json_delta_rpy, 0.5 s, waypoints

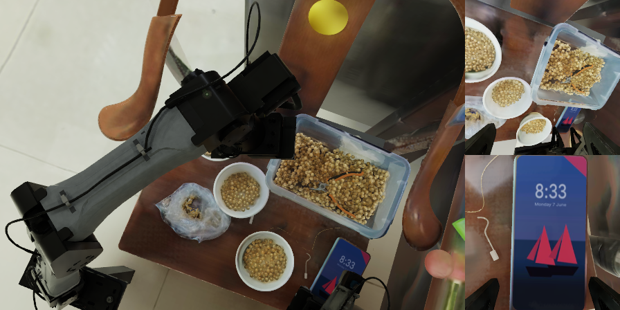R 142 -285 23, 43 -8 -90, -16 -99 0, 92. L 356 -66 201, 14 -30 -94, 23 -92 33, 91. Camera 165 -81 871, 23 8 -97, 34 -94 0

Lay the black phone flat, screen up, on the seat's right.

{"right": {"position": {"x": 14.6, "y": 11.2, "z": 57.2}, "rotation": {"roll": -1.3, "pitch": -1.1, "yaw": -0.2}, "grip": 1.00}, "left": {"position": {"x": 0.1, "y": -0.2, "z": -0.1}, "grip": 1.00}}
